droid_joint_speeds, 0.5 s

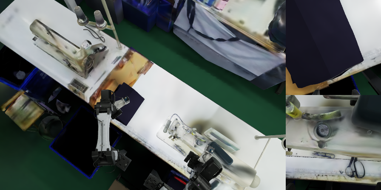R joints -12 77 97 -84 -7 -12, 276 -215 301, 44 3 -90, 4 -100 -2, 94. L joints 36 89 83 -78 15 58, 260 314 184, 23 -14 -96, -40 -92 4, 38. Camera 172 77 1389, 21 13 -97, 55 -84 0

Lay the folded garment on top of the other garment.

[0.00, 0.00, 0.00, 0.00, 0.00, 0.00, 0.00, 0.03, -0.05, -0.01, 0.08, 0.02, -0.25, 0.59]
